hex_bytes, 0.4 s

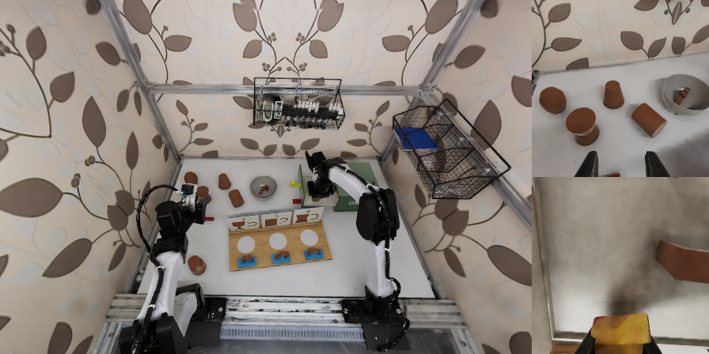R 221 823 557, -1 99 14, 100 0 6, 28. L -248 686 452, 22 34 92, 97 0 -23, 35. Camera 898, -1 77 63, 100 1 0

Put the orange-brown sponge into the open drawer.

7F380782B7FE7F7802BDD8008008008008008009E4
